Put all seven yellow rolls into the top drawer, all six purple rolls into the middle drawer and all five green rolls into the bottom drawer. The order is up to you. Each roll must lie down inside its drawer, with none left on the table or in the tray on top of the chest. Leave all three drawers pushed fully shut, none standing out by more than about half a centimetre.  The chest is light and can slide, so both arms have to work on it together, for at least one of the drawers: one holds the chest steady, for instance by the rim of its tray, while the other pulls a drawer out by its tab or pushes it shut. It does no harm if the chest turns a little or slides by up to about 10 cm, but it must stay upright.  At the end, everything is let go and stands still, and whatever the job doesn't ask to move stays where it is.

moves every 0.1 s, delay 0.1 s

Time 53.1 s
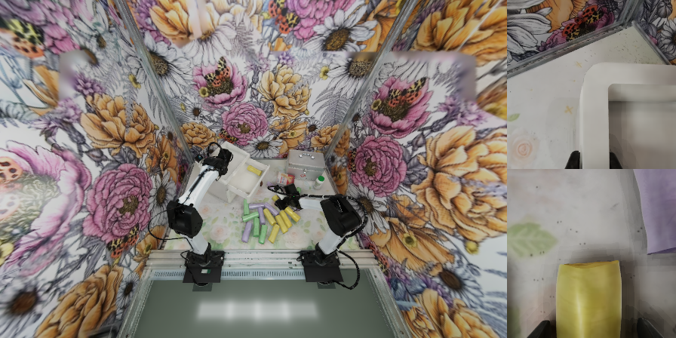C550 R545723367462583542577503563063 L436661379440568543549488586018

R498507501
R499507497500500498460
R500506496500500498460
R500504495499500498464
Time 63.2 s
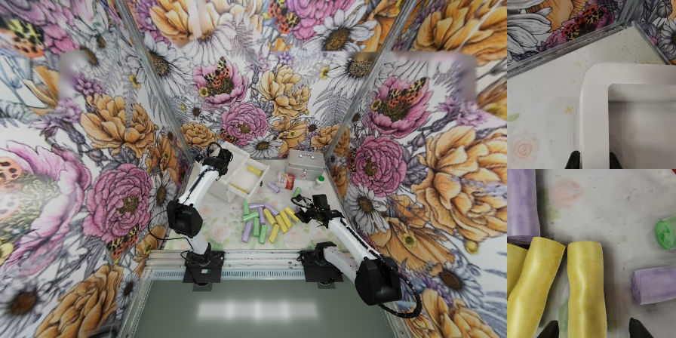C550 R570705340462581544577501564052 L435661379440568543549488586018

R501502498
hold
hold
hold
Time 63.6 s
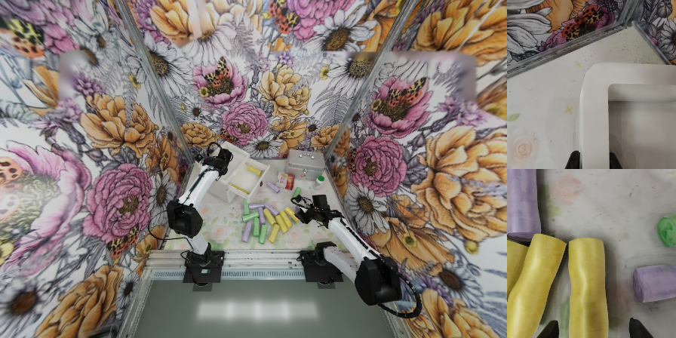C550 R570706340462582543577502564052 L435661379440568543549488586018

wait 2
R492511508
R484523516500498500500
R481533521
R482536524504499501500
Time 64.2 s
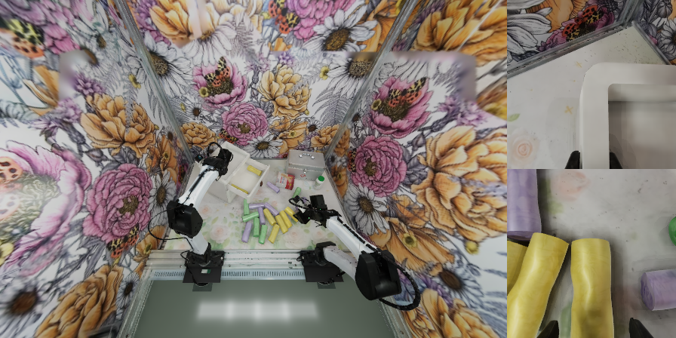C550 R568711340462584539575504566052 L435661379440568543549488586018

R488525524507501502500
R490513526510502503500
R492505524510502503500
R493504518508502502500
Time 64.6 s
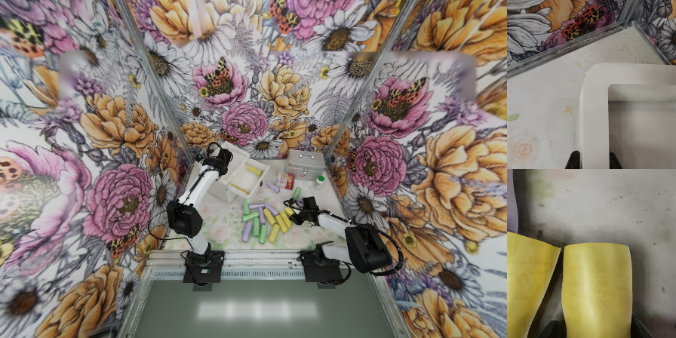C550 R565723343462585537574504567052 L435661379440568543549488586018

R495504510505501501500
R497503504
R499504501
R499504499
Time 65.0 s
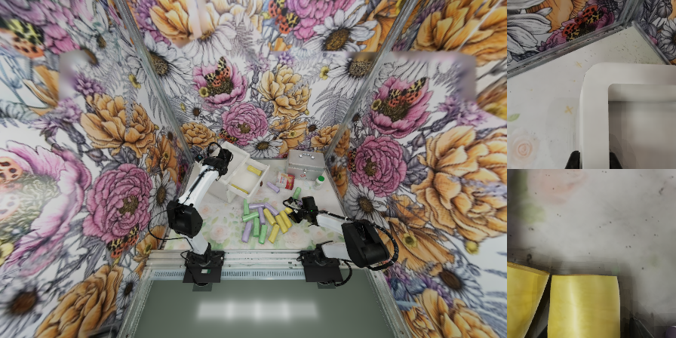C550 R564723347461581543574501567052 L435661379440568543549488586018

R499504499499501500460
R500503498498501500460
R500501498498501500475
R501500498498501500483
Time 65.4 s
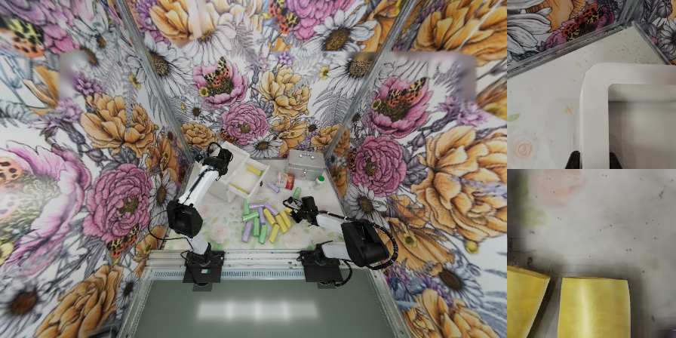C550 R563723347460581543574501567028 L435661379440568543549488586018

R501498498498501500483
R501496498499501500483
R501485498
R501474498
R498455502500499500490
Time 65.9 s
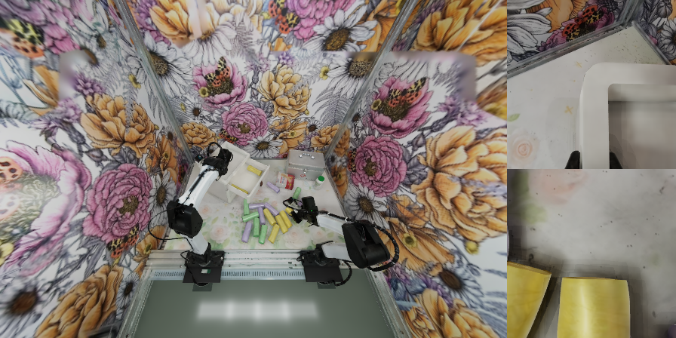C550 R564722346461582542575502566028 L435661379440568543549488586018

R494440508502498502490
R485425513503495503490
R477420511502493504490
R467419512501491506490
